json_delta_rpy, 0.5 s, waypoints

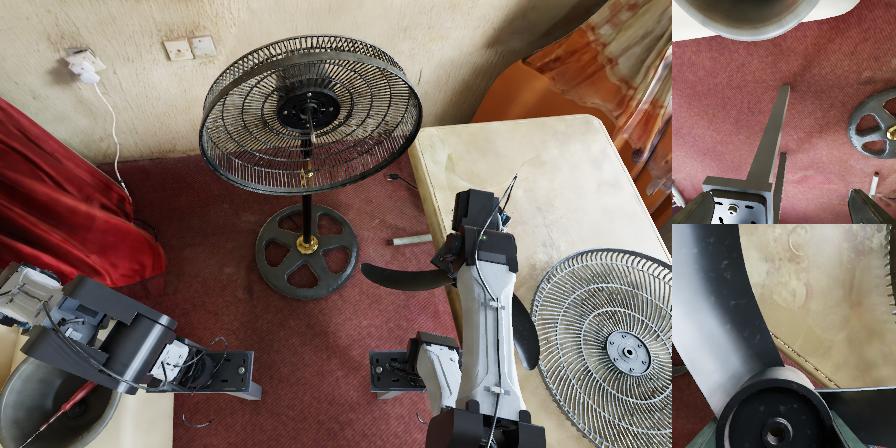R 171 -308 140, 22 -31 -93, -68 -72 8, 60. L 58 404 60, -10 -5 -99, 99 4 -10, 84. Camera -99 -42 842, 47 -1 -88, -1 -100 1

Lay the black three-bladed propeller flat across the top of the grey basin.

{"right": {"position": {"x": 16.6, "y": 102.3, "z": -13.3}, "rotation": {"roll": 0.3, "pitch": -1.3, "yaw": 34.2}, "grip": 0.21}, "left": {"position": {"x": 56.0, "y": -69.2, "z": 26.8}, "rotation": {"roll": -1.2, "pitch": 4.3, "yaw": -8.1}, "grip": 0.95}}
